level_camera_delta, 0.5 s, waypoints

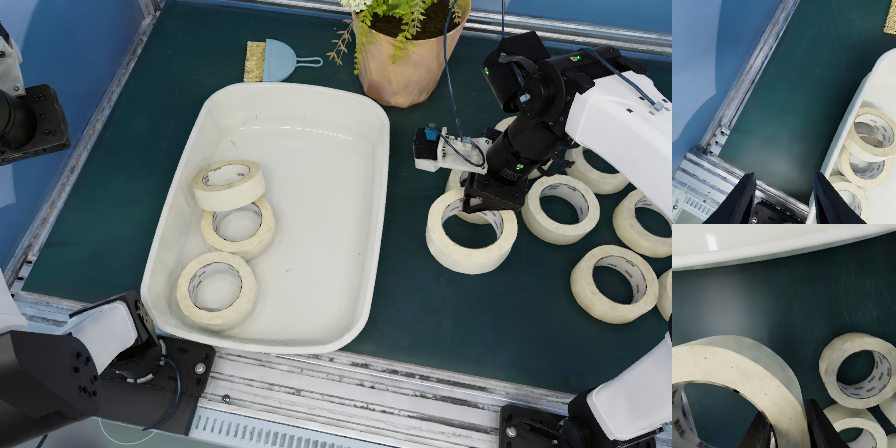R 188 594 360, -22 97 4, 29 2 96, 22. L -356 484 380, -14 87 47, 95 -1 31, 42. Camera 746, 0 88 47, 100 0 0

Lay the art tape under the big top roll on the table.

R593555512503490509478 L500500500500500500499
